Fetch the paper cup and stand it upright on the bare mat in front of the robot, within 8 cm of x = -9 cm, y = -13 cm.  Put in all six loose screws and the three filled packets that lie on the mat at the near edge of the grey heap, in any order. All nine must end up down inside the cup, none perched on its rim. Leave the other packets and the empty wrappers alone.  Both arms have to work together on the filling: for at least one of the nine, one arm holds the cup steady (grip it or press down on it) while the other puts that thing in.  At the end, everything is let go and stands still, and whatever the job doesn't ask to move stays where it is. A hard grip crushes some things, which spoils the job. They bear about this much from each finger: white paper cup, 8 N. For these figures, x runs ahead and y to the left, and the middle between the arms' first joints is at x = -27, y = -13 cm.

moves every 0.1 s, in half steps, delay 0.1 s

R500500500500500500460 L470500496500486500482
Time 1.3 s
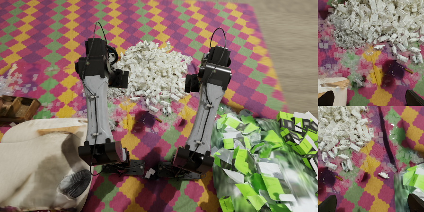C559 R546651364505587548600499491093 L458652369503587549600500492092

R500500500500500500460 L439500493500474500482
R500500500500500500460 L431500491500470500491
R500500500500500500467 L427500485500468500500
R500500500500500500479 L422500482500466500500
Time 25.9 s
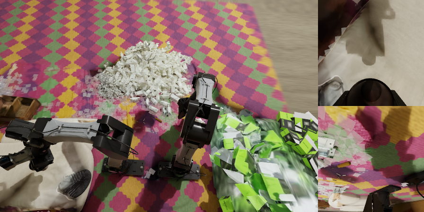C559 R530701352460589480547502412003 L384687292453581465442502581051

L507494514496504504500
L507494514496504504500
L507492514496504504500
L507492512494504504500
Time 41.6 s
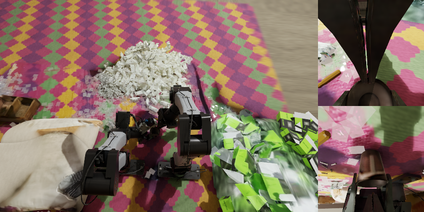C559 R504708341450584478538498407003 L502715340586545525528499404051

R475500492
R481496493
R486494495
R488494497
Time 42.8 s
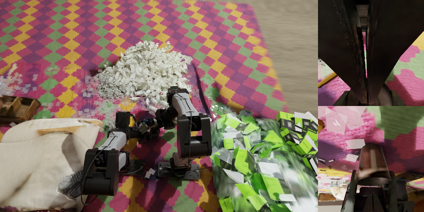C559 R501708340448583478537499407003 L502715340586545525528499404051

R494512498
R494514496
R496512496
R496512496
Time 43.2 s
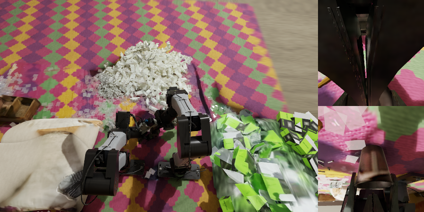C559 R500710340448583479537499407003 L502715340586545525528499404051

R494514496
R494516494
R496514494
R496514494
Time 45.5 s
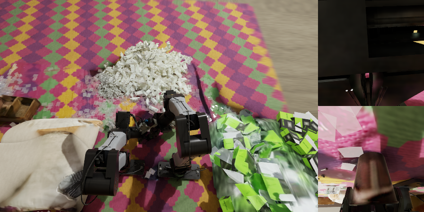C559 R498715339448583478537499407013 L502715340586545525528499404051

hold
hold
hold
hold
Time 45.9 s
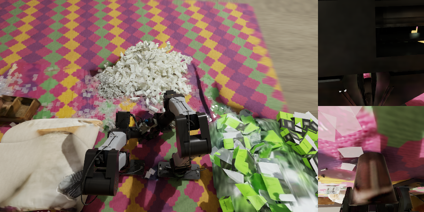C559 R498715339448583478537499407010 L502715340586545525528499404051

R512474505
R525448510
R538420523
R543406541512498501500
R533432538516496501500
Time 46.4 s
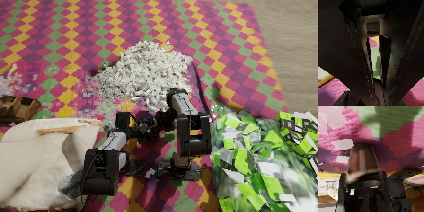C559 R502705338447581474534492406010 L502715339586545524528499404051

R520464529518494499500
R511486513512494497500
R511488509508496495500
R511488509508496495500
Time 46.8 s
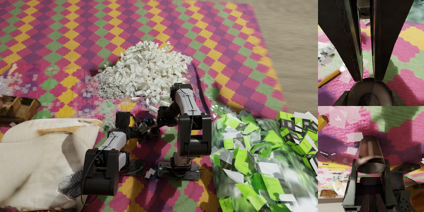C559 R503703341446581476536496407010 L502715339586545524528499404051

R509488509508498495500
R507490510508498497500
R506492506
R504494504
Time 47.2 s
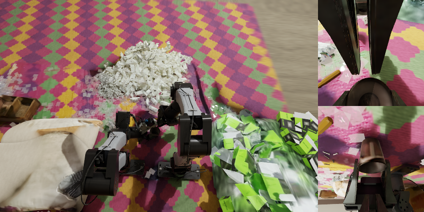C559 R504702341448582477537497407010 L502715339586545524528499404051

R502496502
hold
hold
hold
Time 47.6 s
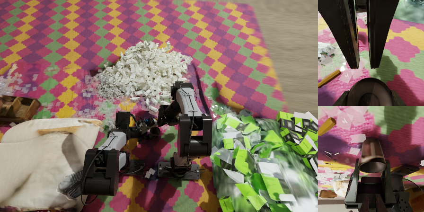C559 R505701342448583478537499407010 L502715339586545524528499404051

hold
hold
R498500500500500500511 L500500500500500500537
R498500500500500500511 L500500500500500500537
R498500500500500500506 L500500500500500500518
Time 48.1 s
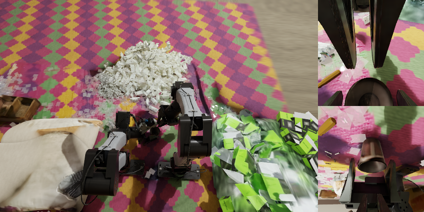C559 R505701342448583478537499407017 L502715339586545524528499404079

hold
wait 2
L500478500
L500456500
L492428507
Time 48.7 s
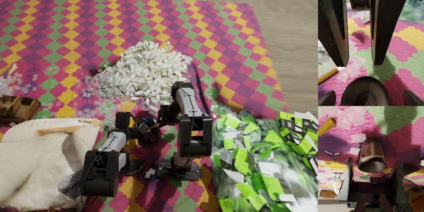C559 R505701342448583478537499407020 L502715337586546522528494404088

L487408519512500501500
L460418525508488505500
L438434529505478510500
L448454528509482509500
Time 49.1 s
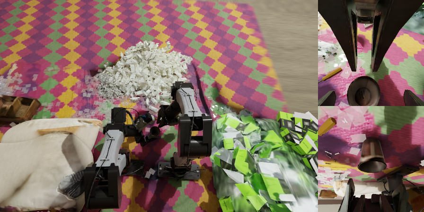C559 R505701342448583478537499407020 L496704337583550526537486408088

L445462536511484513500
L435468539501478516500
L441474537501482514500
R488494527505504490500 L439478539499480516500
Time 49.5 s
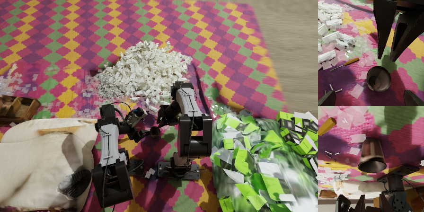C559 R505701342448583478537499407020 L487700342576554536550486414088

R476490554508508477500 L433480541495476516500
R474492554508510475500 L441480539495478516500
R465512545502514472500 L437482539491476517500
R457534537499518466500 L433484539487472515500
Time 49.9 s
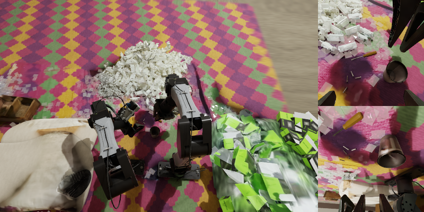C559 R499697350455588487536505407020 L479698347568560542560487421088

R458538531498516468500 L436484535487474513500
R458546527499520466500 L435486537485470513500
R456554529501522462500 L429486539483468513500
R462552523501520464500 L435486537483470511500
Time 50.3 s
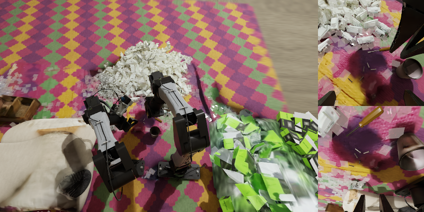C559 R490701355466594492534505406020 L470697352559566546570486430088

R465560521503522464500 L431486539483468513500
R466566523507522461500 L425486542483466513500
R469564518507520463500 L431488539485468513500
R473572514506518467500 L429490539485466513500
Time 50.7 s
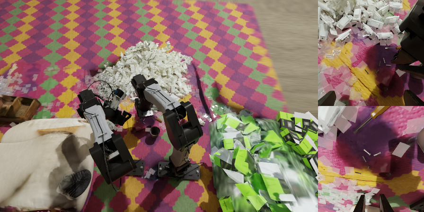C559 R480710358482598498529504404020 L460696358547574548582484445088

R475578516506516469500 L427490540485466513500
R477578514506514473500 L429488539485466513500
R490558507502512480500 L421490540483462513500
R504534504501508484500 L415488545481460515500
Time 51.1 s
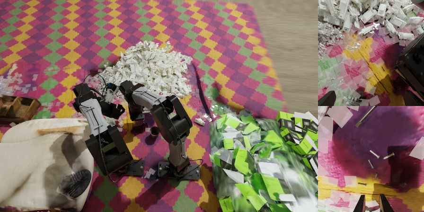C559 R475719359492600503525505403020 L451696363535581547590485459088

R510522501499506488500 L427490538485466513500
R508520501499504490500 L423492538485464515500
R508520499499502492500 L417494538483462515500
R508520499497502492500 L426492536485466515500
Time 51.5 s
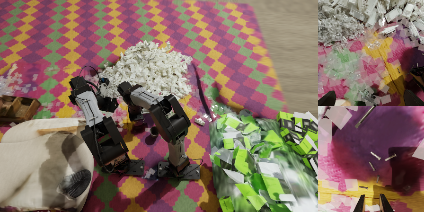C559 R475719360494600504522505403020 L441695369523586545596487475088

R506518498497500492500 L424494532485466515500
R504512498 L424494532485466515500
R502504500 L424494534487466515500
L443496520491474511500
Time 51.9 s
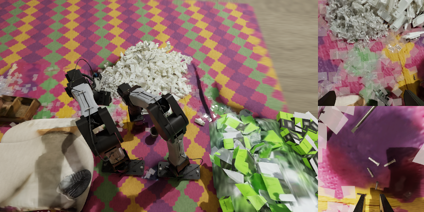C559 R476721360497600503522504403020 L432696374513590541599491488088

L451496516491478511500
L453494518493480511500
L453496518493480511500
L457496513493482509500
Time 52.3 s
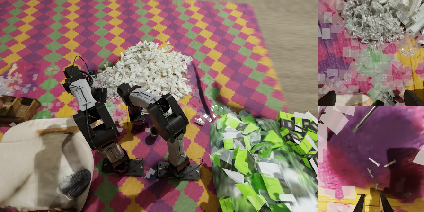C559 R476721360497600503522504403020 L426697376506593537600494499088

L461494513495484508500
L463494513495486508500
L465494511494486506500
L465496511494486506500
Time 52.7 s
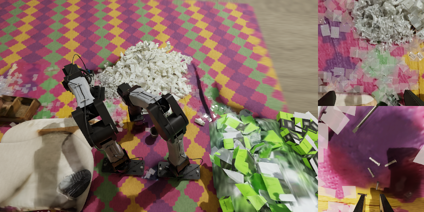C559 R476721360497600503522504403020 L423697378502594535600497504088

L469496508496488506500
L474494506496490506500
L478492506498494506500
L480492505498494506500
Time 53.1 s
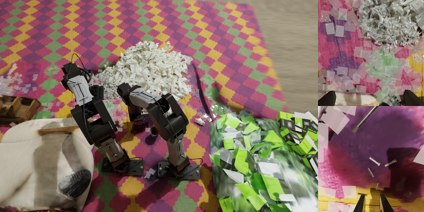C559 R476721360497600503522504403020 L421697378500594533600498507088

L482492505498496504500
L482492505498496504500
L486494503
L492498501
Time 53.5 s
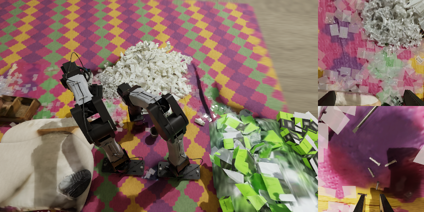C559 R476721360497600503522504403020 L420696379498594533600499509088

L496500500
hold
hold
hold
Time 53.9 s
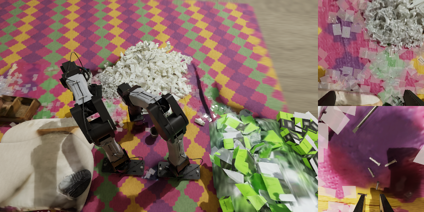C559 R476721360497600503522504403020 L419696379497595532600500509088

hold
R494502494
R487504491498496500500
R491512491496496498500
R493518490496498496500
R499520492496500496500
R499516492496500496500
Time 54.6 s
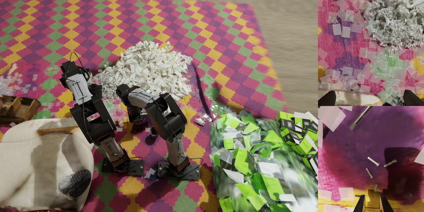C559 R475724359499600501524501403020 L419696379497595532600500509088

R501516492496500496500
R501518492496500496500
R501518492496500496500
R501512492
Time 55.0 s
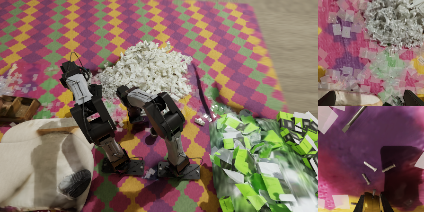C559 R476726358501600499524499403020 L419696379497595532600500509088

R500506494
R500504494
R498504494
R500504494
R500504494
R500504494
R500504496
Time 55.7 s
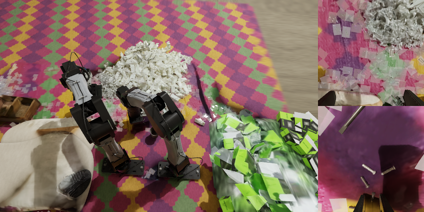C559 R475726358501600499524498403020 L419696379497595532600500509088

R502504494
R504504496
R504504498
R504504496
R504504496
R504504498
R504504498
R504502498
R504502498
R502502498
R502502496498500500479
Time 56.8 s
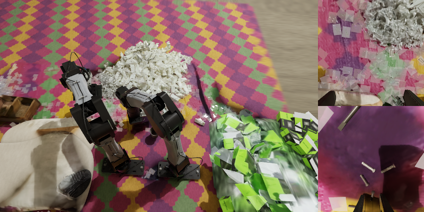C559 R475726358501600499524499403020 L419696379497595532600500509088

R502502498498500500479
R504502496496500498495
R504502494
R504502494
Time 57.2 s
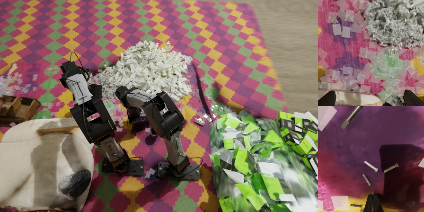C559 R475726359500600500524500403003 L419696379497595532600500509088

R502502494
R498476500504500506498
R492450507511500511498
R510416493509496509498
R525384484509492507498
R537388479511488509498
R541406483511488509498
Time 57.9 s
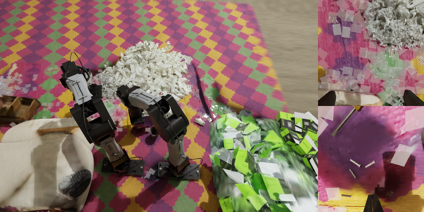C559 R479718354501600497525497403003 L419696379497595532600500509088

R549430478508488505498
R556448468504486504498
R561456463504486504498
R561460463506486504498
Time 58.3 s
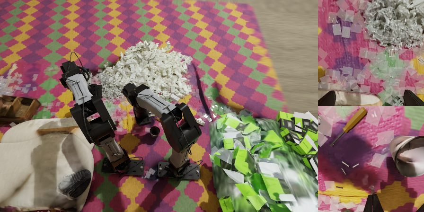C559 R488709348501600497529497404003 L419696379497595532600500509088

R556480468506486504498
R548498472506486504498
R544508477504488502498
R531504486506490504498
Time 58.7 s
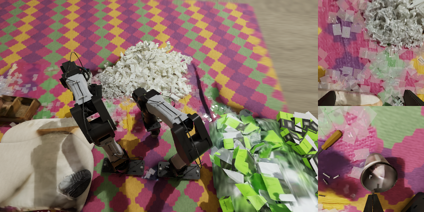C559 R498709340503600494533494406003 L419696379497595532600500509088

R514506501510492505498
R503508508510494505498
R499508510510496505498
R499506512508498505498
